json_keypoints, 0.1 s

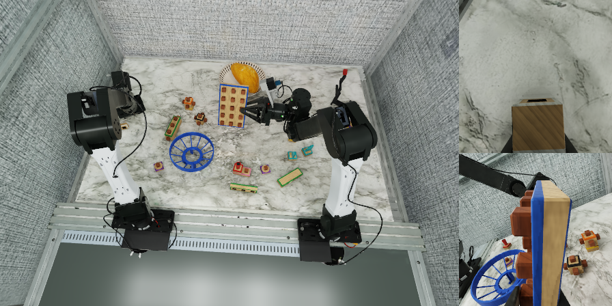R 366 -12 165, 6 100 1, 92 -5 -40, 27. L 441 446 17, 43 24 -87, 48 -88 -1, 31. Camera -173 11 865, 46 3 -89, 6 -100 0
{"right": {"points": [359.0, -131.5, 164.3, 344.8, -10.5, 174.7, 387.6, -12.9, 156.0]}, "left": {"points": [388.9, 416.9, 121.2, 453.0, 423.8, 16.9, 428.9, 468.4, 17.3]}}

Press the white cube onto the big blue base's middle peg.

{"right": {"points": [359.0, -131.5, 164.1, 357.0, -11.2, 169.2, 375.3, -12.2, 161.2]}, "left": {"points": [377.2, 402.8, 168.9, 436.5, 418.8, 65.3, 427.0, 436.4, 64.5]}}
